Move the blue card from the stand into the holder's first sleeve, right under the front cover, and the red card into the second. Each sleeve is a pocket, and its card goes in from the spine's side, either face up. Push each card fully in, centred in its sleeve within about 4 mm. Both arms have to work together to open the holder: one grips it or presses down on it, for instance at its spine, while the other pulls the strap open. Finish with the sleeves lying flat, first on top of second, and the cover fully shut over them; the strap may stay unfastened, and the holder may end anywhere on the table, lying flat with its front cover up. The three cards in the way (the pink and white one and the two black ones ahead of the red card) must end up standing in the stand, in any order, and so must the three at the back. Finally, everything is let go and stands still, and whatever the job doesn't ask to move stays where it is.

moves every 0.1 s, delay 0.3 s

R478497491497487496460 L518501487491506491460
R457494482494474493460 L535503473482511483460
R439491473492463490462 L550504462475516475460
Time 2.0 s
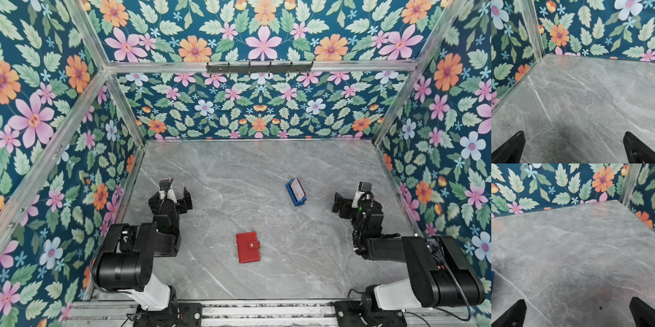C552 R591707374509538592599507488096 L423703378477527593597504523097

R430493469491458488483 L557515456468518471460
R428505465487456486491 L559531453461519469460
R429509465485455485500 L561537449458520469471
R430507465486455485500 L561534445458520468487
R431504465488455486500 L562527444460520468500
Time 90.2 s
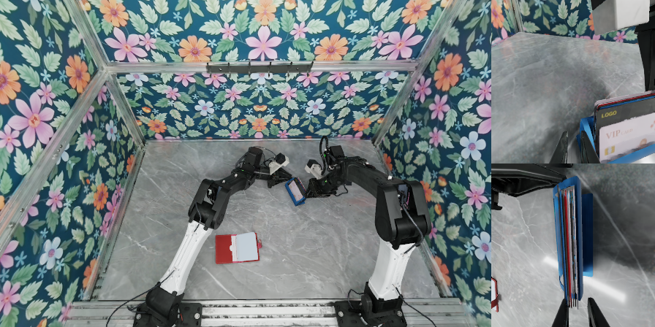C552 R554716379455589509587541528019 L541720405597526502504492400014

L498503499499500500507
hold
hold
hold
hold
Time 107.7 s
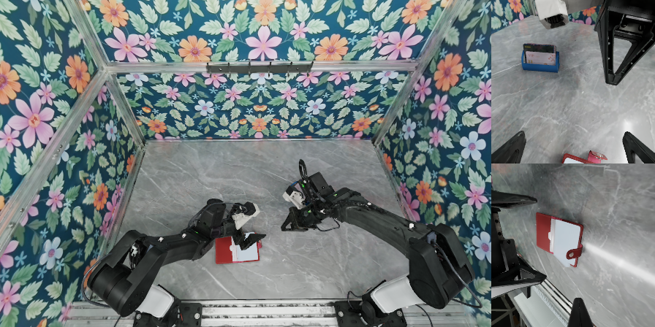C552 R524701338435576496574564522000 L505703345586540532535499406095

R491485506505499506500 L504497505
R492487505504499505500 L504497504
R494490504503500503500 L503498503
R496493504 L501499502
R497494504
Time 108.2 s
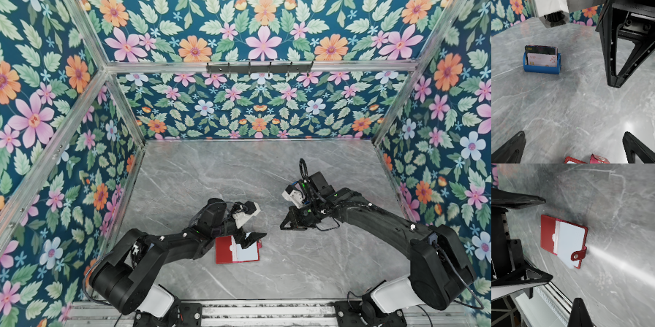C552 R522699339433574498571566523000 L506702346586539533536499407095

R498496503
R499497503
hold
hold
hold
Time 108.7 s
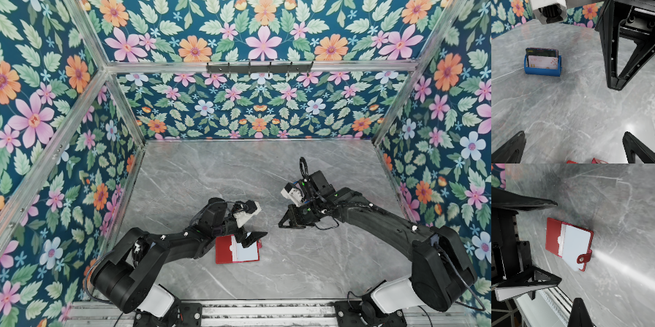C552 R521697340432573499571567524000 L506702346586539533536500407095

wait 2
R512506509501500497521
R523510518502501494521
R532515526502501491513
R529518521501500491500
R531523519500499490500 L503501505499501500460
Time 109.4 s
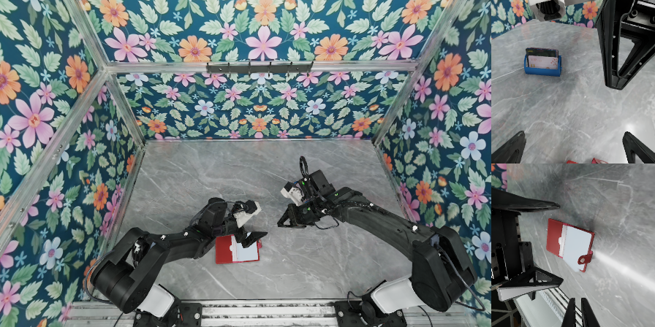C552 R523696342432573501571566525019 L506702346586539533536500407095

R534525518501499489500 L506502511498501499460
R538525523501500488500 L509503516497502499460
R532522519501499489500 L508504512497502499460
R531522518501499488500 L511503520497503498460
R534523519501499488500 L515504527495504498478
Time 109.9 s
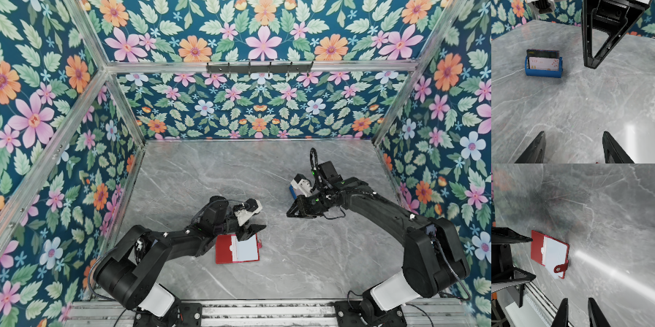C552 R534700352438578505577559525020 L508703349586539532535499406048

R539525523501500487500 L519506536494505497495
R534523518499500489500 L514506526494505498500
R529524514499499490500 L513509523493505498500
R526524512499498490500 L514511523492506499500
R528526514499499490500 L518512531491506499500
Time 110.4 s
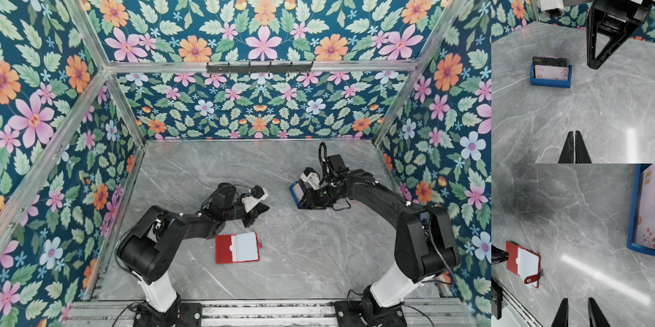C552 R545705363446584510583550526020 L515703362588537529533496406004

R524524511498499491500 L513512523492505499500
R515525505498499493500 L512513521491505499500
R506526500498499495500 L513514522490505499500
R501528499498499496500 L517514531490506499500
R501528497497500497500 L512514523490505500500
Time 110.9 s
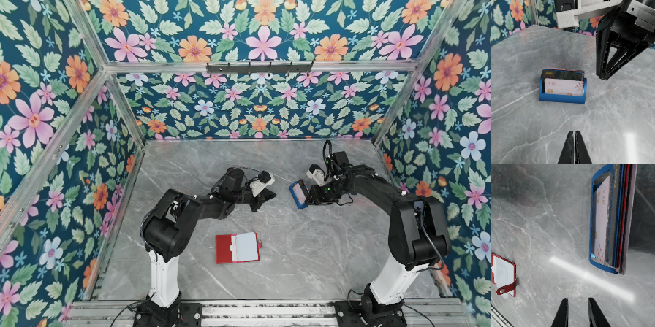C552 R552710368453587511586543527020 L521704374590536524528491404004

R500530495495500497500 L511516521490505500500
R499528495495500497500 L512517522489505500500
R499528496495500497500 L516517529489506499500
R500526494495501497500 L511517522489505500500
R501523495495501497500 L510519520488505500500
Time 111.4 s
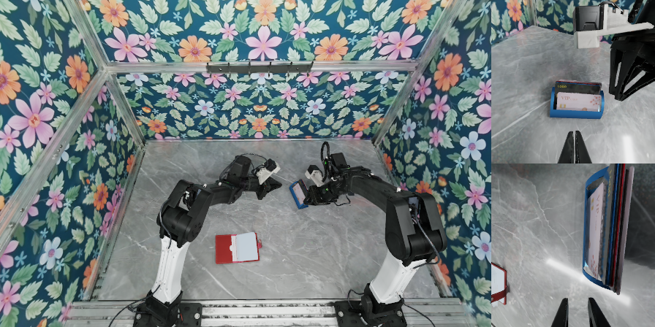C552 R551714371453587513586542529020 L529706388592534518523486404004

R501522495495501497500 L512519521488505500500
R501522496495501497500 L516519526488505500500
R502520496495501497500 L509520515489504501500
R503517495495501497500 L511522505489503502500
R504515495495501497500 L513523498490503502500
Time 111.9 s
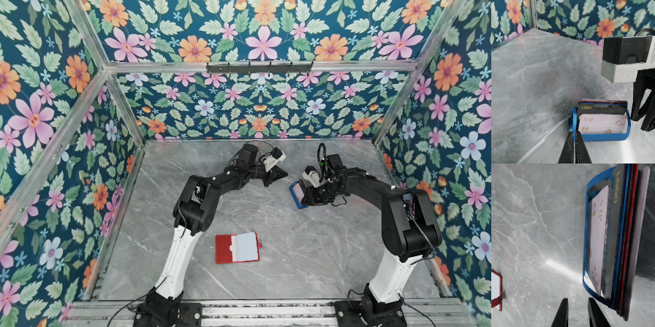C552 R549717372453587513586542529020 L536707402594532512519482403004

R503514495496501497500 L515519498492502501500
R503514495496501497500 L515520496493502501500
R503513495496501497500 L516519494493502502500
R504512495496501498500 L516517495495502502500
R504510495497501498500 L513517496495501502500
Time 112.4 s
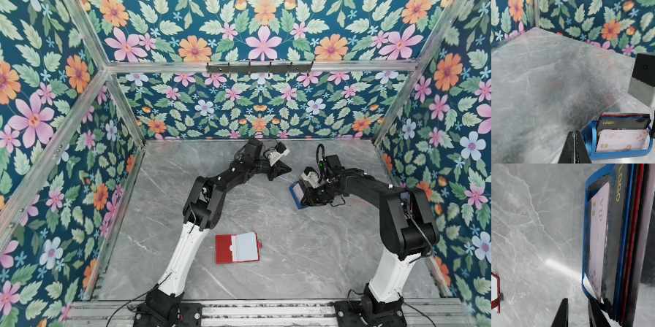C552 R549719372454588512586542528020 L541711407594532510518477404004

R503506496 L511518497495500502500
R502503496 L508518498495500502500
R502503496 L508518496495500503500
R501502497 L508517495495500503500
L509517494496500503500
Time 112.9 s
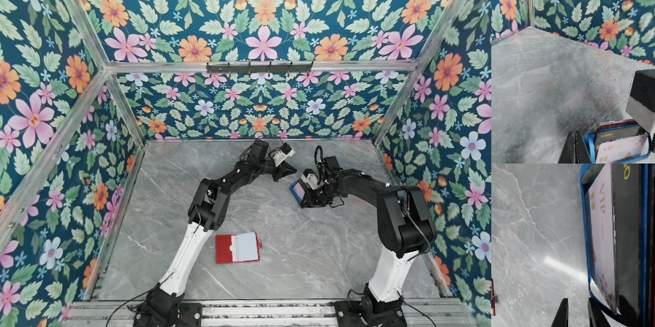C552 R550721371456589510587541527020 L545711407595532508516476404004

L507516494496500502500
L504517495496500502500
L502516496496500502500
L501516497496500502500
L501516497497500502500
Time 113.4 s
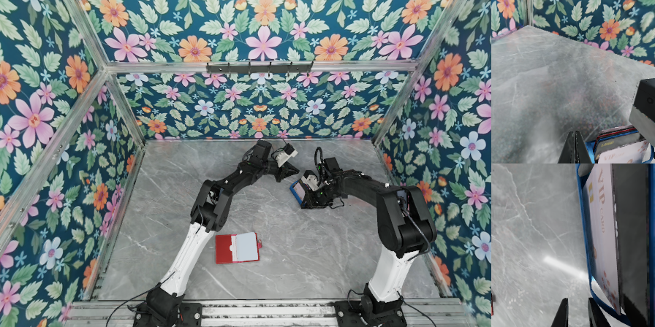C552 R550722370456589510588540526020 L548712406594532508516476404004

L501516497497500502500
L501513497497500502500
L501509497
L501503497
hold
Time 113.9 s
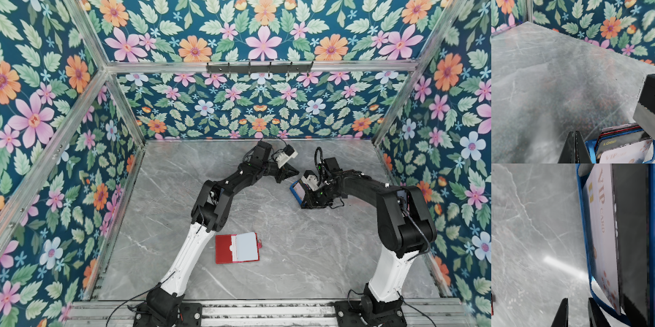C552 R550722370456589510588540526020 L547715406594533508517474405004

hold
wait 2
R501499495 L489498496
R503499491 L480497491
R503498490 L476495488503497504510
R501493495 L479479491510495506510
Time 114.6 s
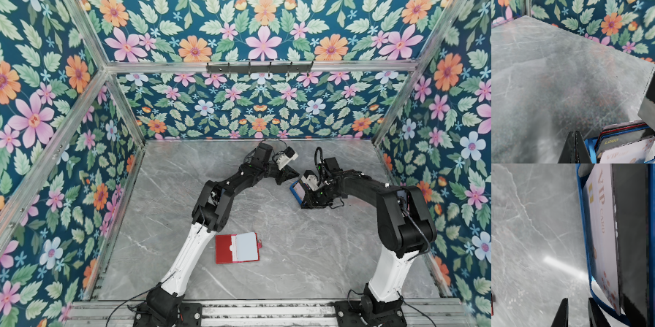C552 R550722370456589510588540526020 L548717405594535507517472405004

R499491501 L485466497518491511506
R499492502 L490466499522488516500
R499494501 L492475499523486520500
R500494501 L495487493520486524500
R500493501 L495494496515490518500
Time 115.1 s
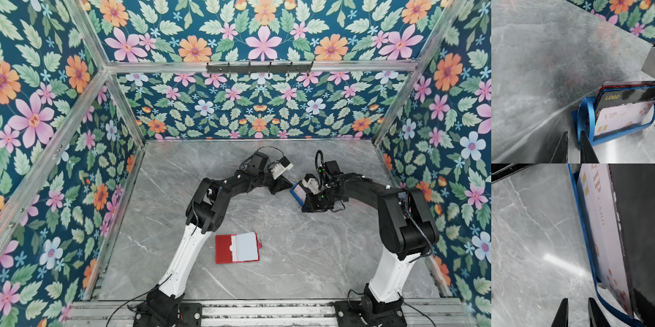C552 R551723367456590508588540526020 L539721398587548514528475408013

R499494501 L492495502510493512500
R500496501 L493494509507495506500
R500499500 L495493511505496503500
L500493511504498501500
L504494510504499500500
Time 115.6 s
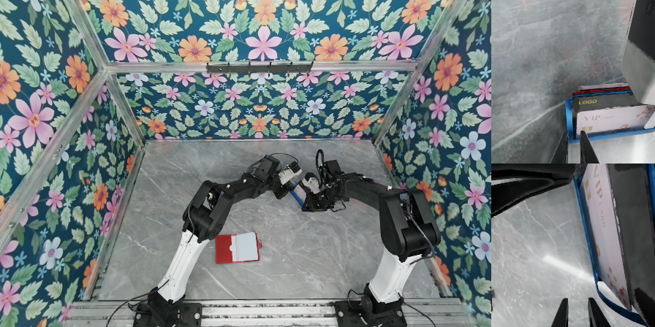C552 R550721368456589510588540526020 L541721394574561529540495408013

L504494510504500499500
L501499507
L499502505
L499501505
L499499505
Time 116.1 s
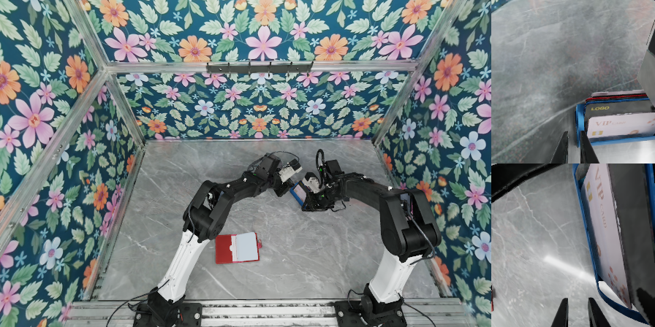C552 R550721368456589510587541526020 L541720396573561532542497409013

L499499505
L500498504
L501498503
L501497503
L501497502
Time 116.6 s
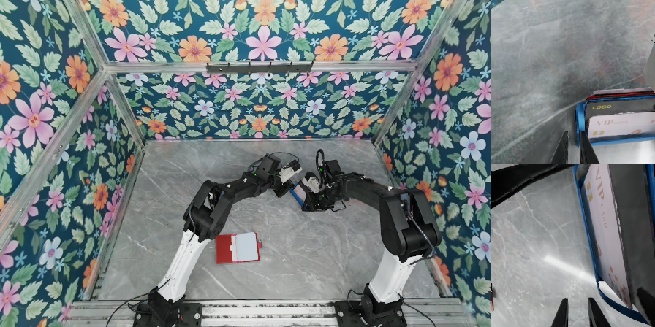C552 R550721368456589510587541526020 L541721396572561531542498409013

L500498502
hold
hold
hold
hold
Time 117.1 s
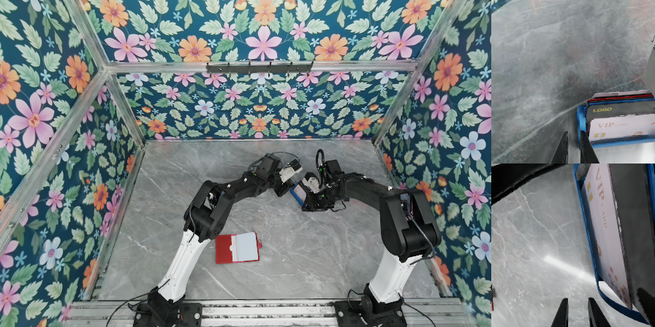C552 R550721368456589510587541527020 L542720397573561532541499409013

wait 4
R499500495 L496498498
R499500490 L493495496
R499500488 L492494496
R498496492 L491493496
R497488499503500501479 L493487495501497500500
R497484503503500501479 L495485492501494499500
R497480503502500501493 L496483490502492499500
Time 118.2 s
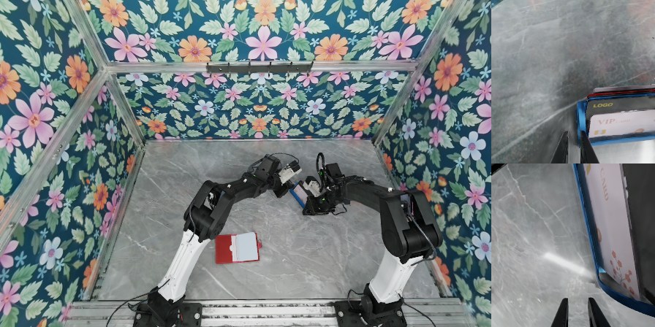C552 R551723363456590507588541525020 L541722396572562532541498409013

R497477503 L498478493502491498500
R497475504 L503476494503492497500
R496475505 L505478497502495497500
R497478503 L504481498502496497500
R497480503 L503483499501498497500
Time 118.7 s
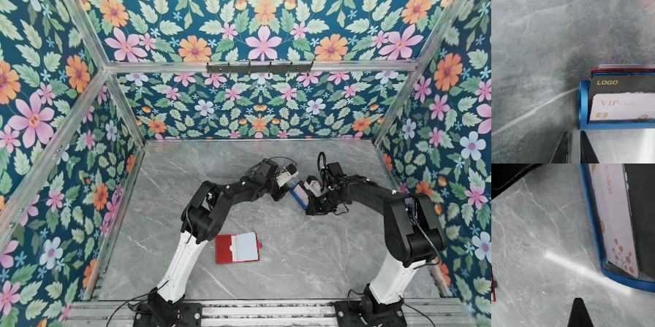C552 R551719363456589508588541526000 L538724394568563537548499412013

R497483503 L503484499501498497500
R497486504 L505486499
R497488504 L507488500
R497489504 L507489500
R496489505 L507489500
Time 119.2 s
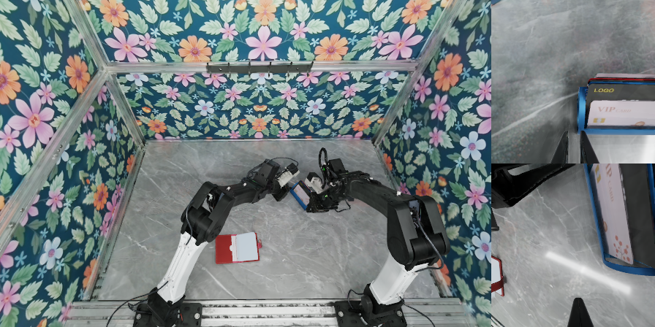C552 R551715363456589507588541525000 L538723394568562539550500413013

R496489505503500501500 L506490499
R497490505503500501500 L505492499
R497493503 L505492498
R498497501 L505493498
L503493499
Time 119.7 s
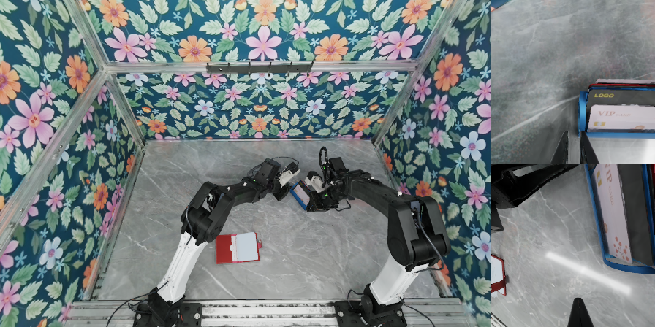C552 R551713364456589509587541526000 L539722395568562540550500414013

L501493501
L500494502
L500494502
L500495501
L499495501
